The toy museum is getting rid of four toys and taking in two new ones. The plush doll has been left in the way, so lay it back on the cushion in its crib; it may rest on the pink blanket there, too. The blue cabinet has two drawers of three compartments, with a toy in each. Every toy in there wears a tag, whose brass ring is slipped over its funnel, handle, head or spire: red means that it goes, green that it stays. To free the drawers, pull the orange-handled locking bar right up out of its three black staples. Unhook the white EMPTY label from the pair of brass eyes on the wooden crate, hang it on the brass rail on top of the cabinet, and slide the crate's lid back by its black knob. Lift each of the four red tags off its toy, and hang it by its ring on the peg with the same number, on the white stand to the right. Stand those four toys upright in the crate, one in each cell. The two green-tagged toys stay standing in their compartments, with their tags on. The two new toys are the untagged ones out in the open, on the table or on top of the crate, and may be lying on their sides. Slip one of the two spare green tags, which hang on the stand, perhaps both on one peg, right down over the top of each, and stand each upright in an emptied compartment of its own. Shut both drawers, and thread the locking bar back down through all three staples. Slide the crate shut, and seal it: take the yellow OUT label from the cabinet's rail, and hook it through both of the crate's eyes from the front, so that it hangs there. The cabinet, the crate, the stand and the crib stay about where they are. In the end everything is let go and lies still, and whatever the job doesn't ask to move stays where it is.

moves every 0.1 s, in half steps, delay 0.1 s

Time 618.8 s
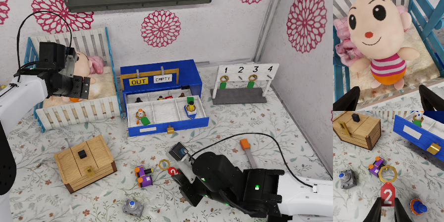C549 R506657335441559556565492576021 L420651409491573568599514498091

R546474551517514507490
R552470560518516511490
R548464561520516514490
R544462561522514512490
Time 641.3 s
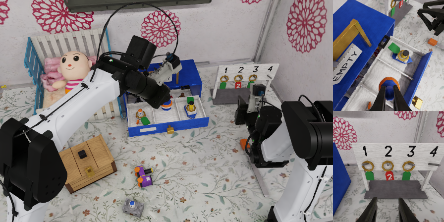C549 R564657405495508600600499506033 L499642389549576543568499426013

L500506500
L500508500
L500508500
L500508500
L500508500
L500508500
L500508500
L500508500
L500506500
L500506500
L500506500
L500506500
L500506500
L500506500
L500506500
L500506498
L506518499500500502490
L511530498502502502490
L511544498
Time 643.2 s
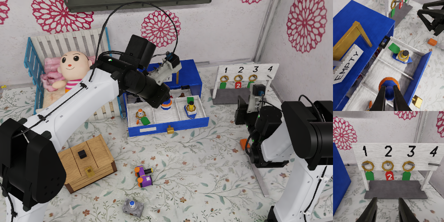C549 R564657405495508600600499506033 L499644389548576543567499426013

L512544500
L514528502506502499490
L515506507509502497490
L515500507509502495490
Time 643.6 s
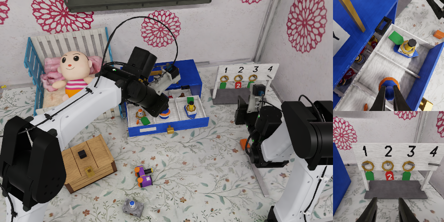C549 R564657405495508600600499506033 L498652389546579541568498426013

L515502505509502495490
L514508500507504497490
L514506499507504497490
L514500500507502497490
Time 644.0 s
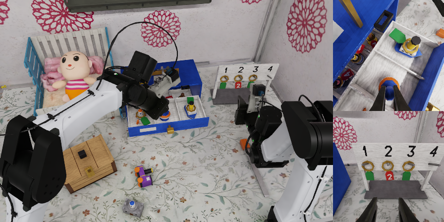C549 R564657405495508600600499506033 L498655389547578541568499426013

L514502500505502497490
L513504496
L511504496
L511504494
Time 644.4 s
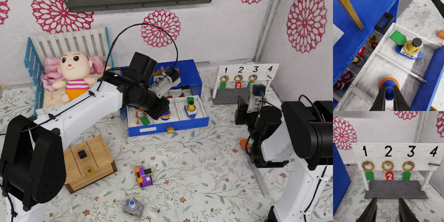C549 R564657405495508600600499506033 L499655390547577543567500426013

L509504494
L510504492
L510504492
L507504493
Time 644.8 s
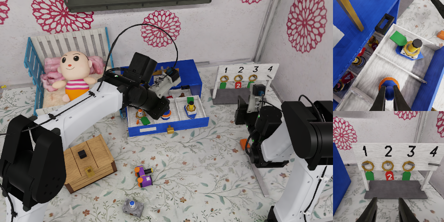C549 R564657405495508600600499506033 L499655390548576543567500426013

L503504492
L503504492
L503504492
L503504492
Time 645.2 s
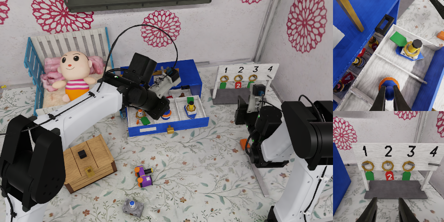C549 R564657405495508600600499506033 L499655390548576544567500426013

L503504492
L503504492
L503504494
L503504494
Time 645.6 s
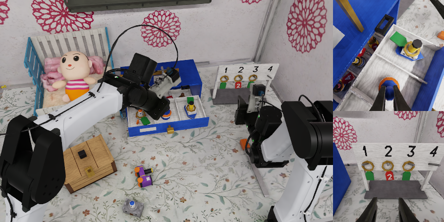C549 R564657405495508600600499506033 L499655390548576544567501426013

L503504494
L503504494498502500514
L503504494498502500513
L503504494498502500511
L499490506
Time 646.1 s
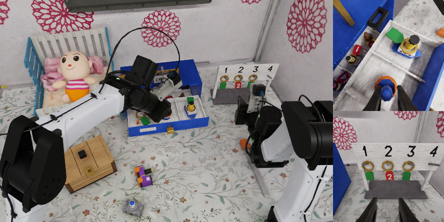C549 R564657405495508600600499506033 L500657387547578541566500425025

L496486513
L496486511
L474466497500498498500
L453446481496496497500
L438438461492478499518
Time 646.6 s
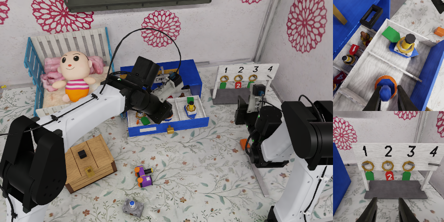C549 R564657405495508600600499506033 L500657387548578540566498425025

L433434441492462501518
L435444434492452501510
L433458441489444502500
L430476447489440504500
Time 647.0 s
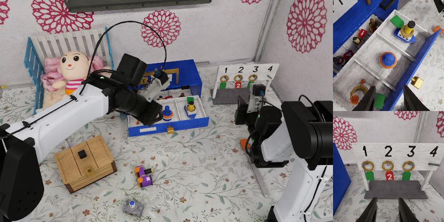C549 R564657405495508600600499506033 L490650378542581542576494436043

L428486451489438504500
L422492450491438506500
L419490451493438505500
L419488453495436505500
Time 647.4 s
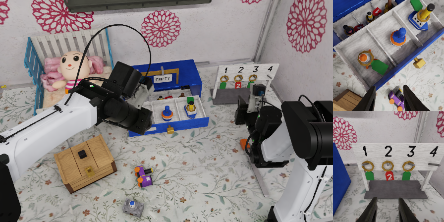C549 R564657405495508600600499506033 L481650369529585544591491459043

L417490453497436506500
L413494454497436508500
L411498454497436508500
L404500459498436510500
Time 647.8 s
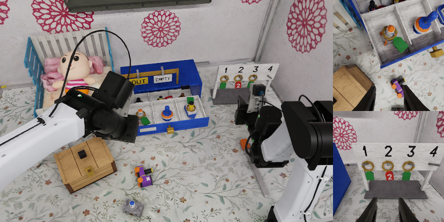C549 R564657405495508600600499506033 L470651361515588545599491485043

L397502463500434510500
L395504463502434511500
L393506465504432513500
L390508466506432513500
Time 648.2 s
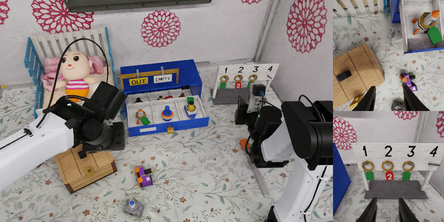C549 R564657405495508600600499506033 L459653354500590544599494513043

L394508469508436514500
L416502479508450514500
L424500482510456512500
L431498488512460512500
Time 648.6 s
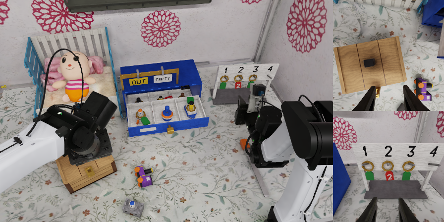C549 R564657405495508600600499506033 L447656349485590541592497540043

L429502485510460512500
L443494492510468512500
L457498501508480512500
L467502504508490512500
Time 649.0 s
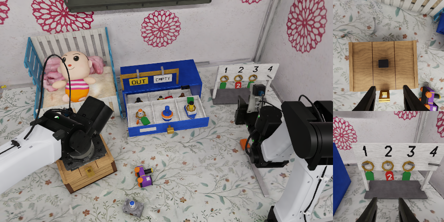C549 R564657405495508600600499506033 L442658348478589540586498551043

L468508509506494511500
L472508511506496509500
L475506516506496509500
L477508514506498511500
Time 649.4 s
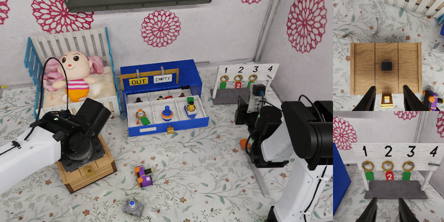C549 R564657405495508600600499506033 L440660348477589540585498553043

L477512514506498511500
L476512510506498511500
L474508508504498511500
L476502508504498511500
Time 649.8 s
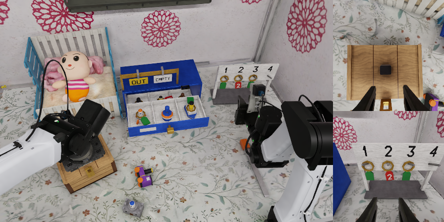C549 R564657405495508600600499506033 L440662349478588542585497552043

L479498506504496511500
L479498504502496511500
L479498502502496511500
L481500503502498511500
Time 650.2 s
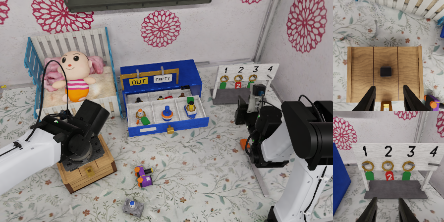C549 R564657405495508600600499506033 L439661350476587543585497553043

L486500501501498508500
L490500500
L496500499
hold
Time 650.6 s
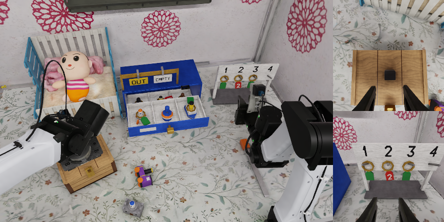C549 R564657405495508600600499506033 L437661350473586543585500553043

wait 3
L499512504
L500520510498502498500
L500524514
L499522516
